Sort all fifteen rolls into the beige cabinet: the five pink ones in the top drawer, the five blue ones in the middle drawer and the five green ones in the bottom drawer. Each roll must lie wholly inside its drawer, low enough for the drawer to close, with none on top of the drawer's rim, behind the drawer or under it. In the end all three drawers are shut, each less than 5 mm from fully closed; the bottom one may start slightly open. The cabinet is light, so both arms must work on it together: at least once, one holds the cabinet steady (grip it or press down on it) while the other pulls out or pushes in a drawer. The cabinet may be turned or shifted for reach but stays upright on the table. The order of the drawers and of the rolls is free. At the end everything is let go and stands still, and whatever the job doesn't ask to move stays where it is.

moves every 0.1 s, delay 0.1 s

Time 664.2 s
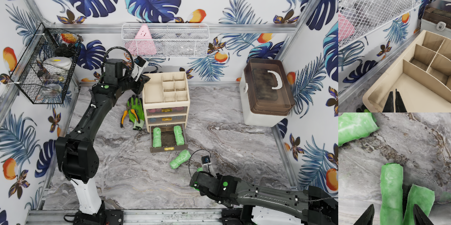C556 R541727314497588548598493519052 L477664407564544563569504427005

R490520503500500505500 L497526496490498502500
R490516503501500505500 L497526496490499502500
R492513502500499504500 L497526495490499502500
R494511501500499503500 L497526495490499502500
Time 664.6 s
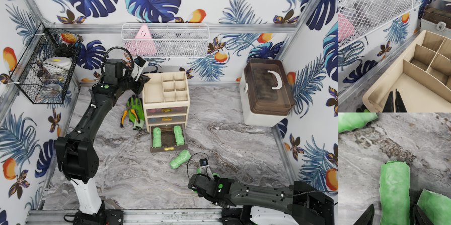C556 R539733314495587549598496519052 L477664407564544563569504427005

R496507500 L497526496490499502500
R498504499 L497526495490499502500
R500503498498499501495 L497526495490499502500
R500502498498499500495 L497526495490499502500
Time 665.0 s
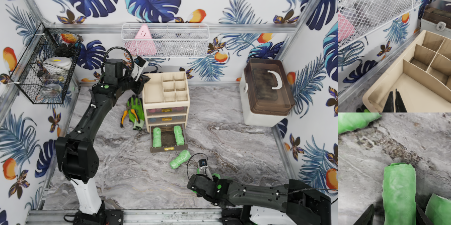C556 R538734315493587549598497518051 L477664407564544563569504427005

R500502498498499500490 L497526495490499502500
R499502498498499500490 L497526496490499502500
R499502498498499500490 L497526496490499502500
R499502498498499500490 L497526495490499502500
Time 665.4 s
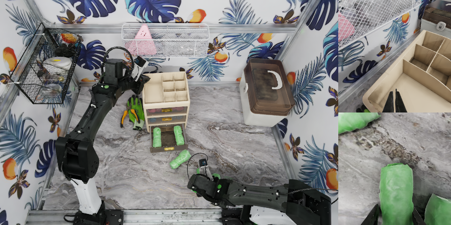C556 R539734315494587549598497518037 L477664407564544563569504427005

R499501498498499501490 L497526496490499502500
R499501498498499501490 L497526496490499502500
R499501498499499501490 L497526496490499502500
R499500498499499501490 L497526496490499502500
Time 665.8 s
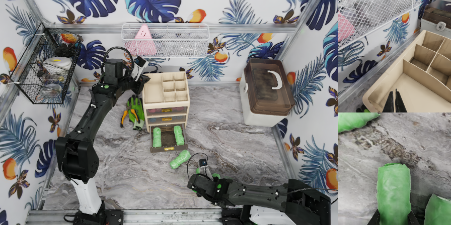C556 R539734315494587549598497518027 L477664407564544563569504427005

R499500498499499500490 L497526496490499502500
R499500498499499500495 L497526496490499502500
R499500498499499500495 L497526496490498502500
R499494498499499500495 L497526496490498502500
